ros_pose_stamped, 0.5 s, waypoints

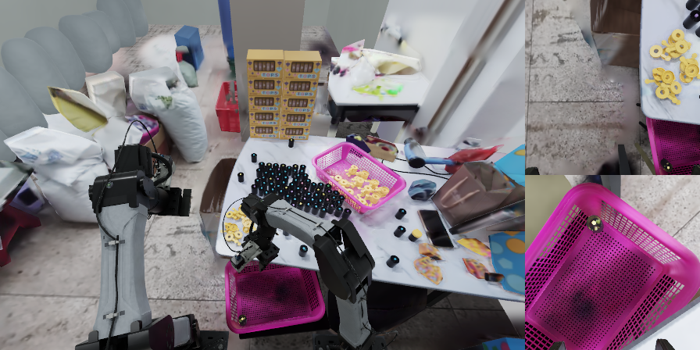R 219 51 81, -31 23 -92, 68 73 -5, 56. L 276 276 318, 50 1 -87, 0 -100 0, 92. Camera -96 19 846, 68 2 -74, 3 -100 0
right_pose: {position: {x: 0.2195, y: 0.0510, z: 0.0812}, orientation: {x: -0.366, y: -0.910, z: -0.048, w: 0.188}}
right_gripper: {position: 0.0557}
left_pose: {position: {x: 0.2758, y: 0.2762, z: 0.3176}, orientation: {x: -0.966, y: -0.001, z: -0.258, w: 0.002}}
left_gripper: {position: 0.0922}

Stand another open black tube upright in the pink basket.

right_pose: {position: {x: 0.3081, y: 0.0505, z: 0.1157}, orientation: {x: -0.368, y: -0.913, z: -0.065, w: 0.166}}
right_gripper: {position: 0.0640}
left_pose: {position: {x: 0.2759, y: 0.2762, z: 0.3177}, orientation: {x: -0.966, y: -0.001, z: -0.259, w: 0.002}}
